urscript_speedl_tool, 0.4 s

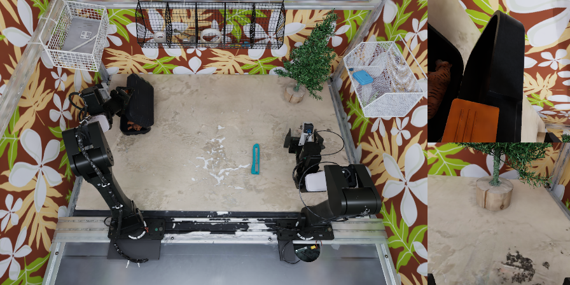R 351 868 525, 18 22 96, 98 -10 -16, 91. L -351 836 689, 40 37 84, 45 -88 17, 61. Camera 980, 0 88 48, 100 0 0

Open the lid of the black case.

speedl(in_tool([0.000, 0.000, 0.000, 0.00, 0.00, 0.00]), a=5) # right
rq_move(0) # right
speedl(in_tool([-0.045, 0.054, 0.030, 0.35, 0.03, 0.54]), a=5) # left
rq_move(91) # left
